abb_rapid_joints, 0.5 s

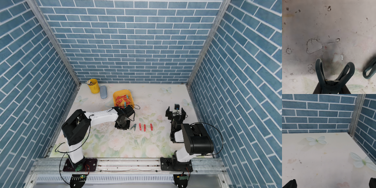R joints 1 89 10 71 13 -4, 359 -341 128, 97 -22 -13, -20 -97 11, 92. L joints -47 109 71 -48 -1 -40, 244 50 29, 6 -4 -100, -12 -99 4, 22. Camera -127 -67 879, 64 -1 -77, 0 -100 1
T_ROB_R: MoveAbsJ [1.0,88.7,10.0,71.2,13.0,-4.3], vmax, fine, tool0;
T_ROB_R: g_MoveTo 92.2;
T_ROB_L: MoveAbsJ [-46.6,109.5,71.2,-47.5,-0.7,-40.0], vmax, fine, tool0;
T_ROB_L: g_MoveTo 21.6;

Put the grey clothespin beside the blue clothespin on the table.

T_ROB_L: MoveAbsJ [-46.7,110.3,70.1,-43.2,-1.8,-38.4], vmax, fine, tool0;
T_ROB_L: g_MoveTo 34.9;
